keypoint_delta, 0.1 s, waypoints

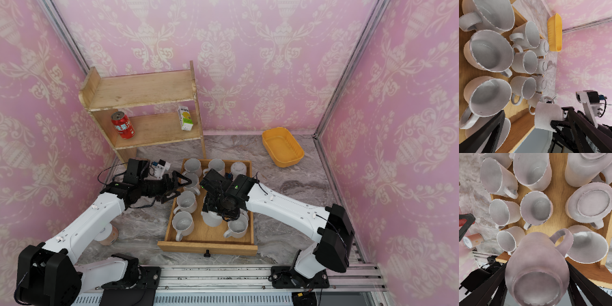R -49 708 313, -30 93 19, 93 33 -13, 76. L -184 694 397, 75 57 33, 59 -81 6, 94. Camera 890, 0 77 63, 100 1 0

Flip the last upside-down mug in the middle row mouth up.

R524482505457447499407485501 L511502472506464503530488489
